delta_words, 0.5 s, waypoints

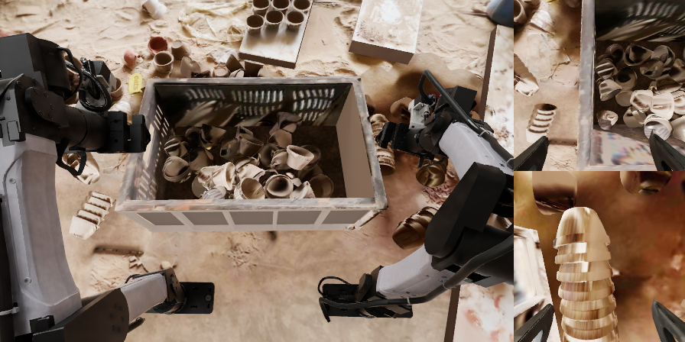R 349 671 382, -8 89 45, 96 19 -19, 92. L -272 448 276, 1 90 43, 100 -1 0, 92. Camera 748, -3 91 41, 100 4 0

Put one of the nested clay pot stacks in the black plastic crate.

R left 24 down 46 away 8 tipaway 3 ccw 4 tipleft 5
